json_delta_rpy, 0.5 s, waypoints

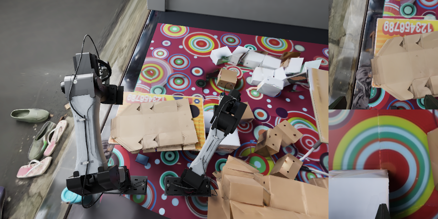R 448 -377 109, 34 -3 -94, -7 -100 1, 0. L 276 191 506, 48 2 -87, 0 -100 -3, 92. Camera -116 -26 1067, 52 0 -85, 2 -100 2

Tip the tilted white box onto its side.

{"right": {"position": {"x": -17.4, "y": 10.1, "z": -32.9}, "rotation": {"roll": 1.0, "pitch": 3.8, "yaw": -0.7}}, "left": {"position": {"x": 0.0, "y": 0.0, "z": 0.1}}}
